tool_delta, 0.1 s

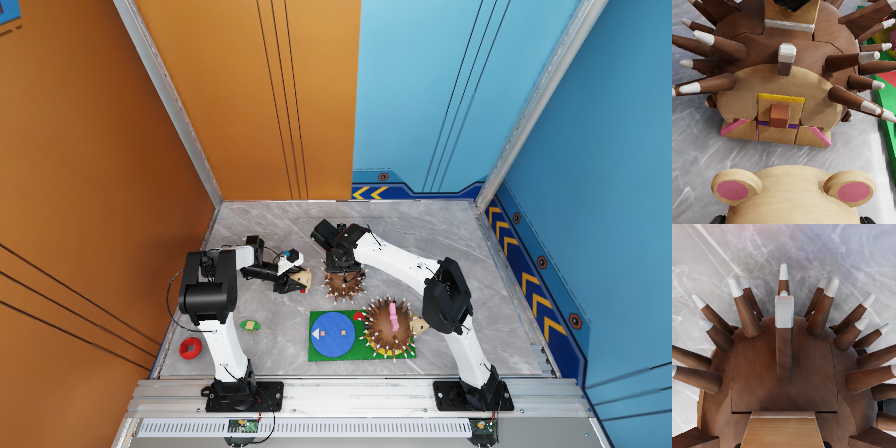R 16 767 470, -1 94 35, 100 0 5, 31. L -116 819 453, 88 48 4, 10 -9 -99, 60. Camera 884, 0 76 65, 100 1 0

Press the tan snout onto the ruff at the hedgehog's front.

R500500500500500500469 L512493509500524510458
